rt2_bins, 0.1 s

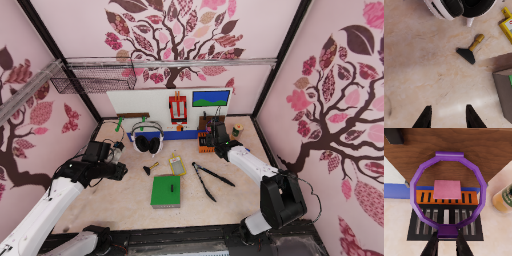R 435 -205 166, 78 -1 -62, 2 -100 4, 20. L 259 244 172, 45 -12 -88, -26 -97 0, 38. Camera -73 -51 817, 66 -4 -75, -5 -100 1

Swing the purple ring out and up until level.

0 134 130 143 132 124 128 206 128 128 128 128 128 128 148
